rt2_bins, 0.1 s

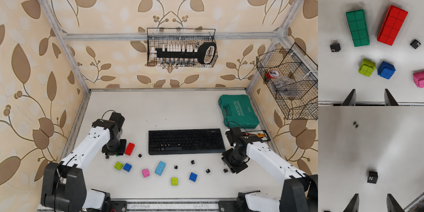R 174 -279 58, -2 1 -100, -89 -46 1, 36. L 224 262 110, 1 2 -100, 0 -100 -2, 36. Camera -123 52 905, 63 1 -78, 0 -100 -1

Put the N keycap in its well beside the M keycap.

0 128 128 126 127 128 118 157 128 128 128 128 128 128 158
